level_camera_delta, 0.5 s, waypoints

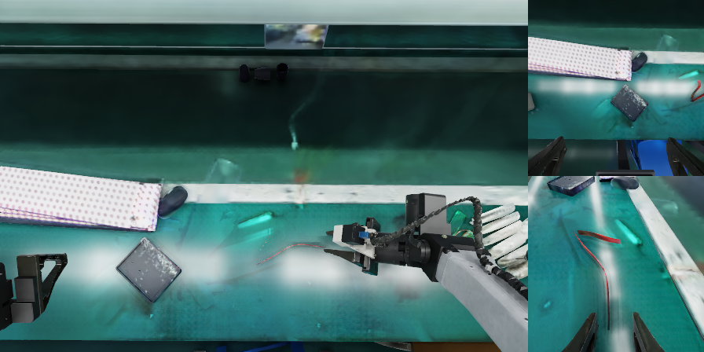R 141 640 90, -83 53 17, 19 -2 98, 33. L -293 382 30, 1 89 46, 100 -1 0, 93. Camera 683, 0 94 35, 100 0 0

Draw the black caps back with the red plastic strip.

R495508496499497506499
